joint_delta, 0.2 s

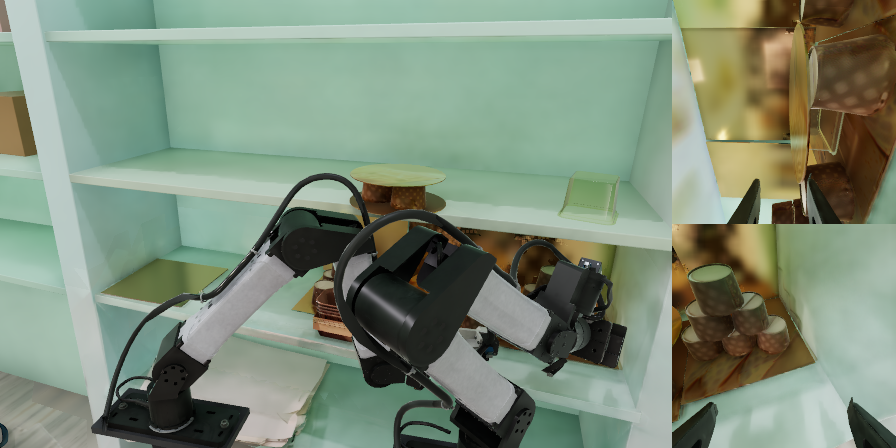R joints -43 47 10 13 -14 -7, 239 -397 118, 81 -42 -40, -46 -89 1, 90. L joints -67 136 60 72 -55 87, 321 -173 74, 98 -20 -3, -3 1 -100, 30. Camera -522 -154 553, 92 21 -34, 23 -97 0

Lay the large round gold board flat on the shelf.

R500500500500500500501 L518528534493521500501
